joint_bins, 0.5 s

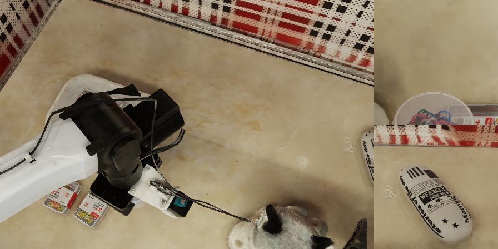R joints 3 90 15 63 4 -2, 378 -303 110, 98 -4 -22, -3 -100 5, 90. L joints -28 106 91 -78 1 70, 295 144 131, -4 -1 -100, -99 15 4, 54. Camera 169 -13 787, 38 16 -91, 36 -93 -1

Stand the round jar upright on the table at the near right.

128 128 128 128 128 128 255 97 107 98 138 127 90 97
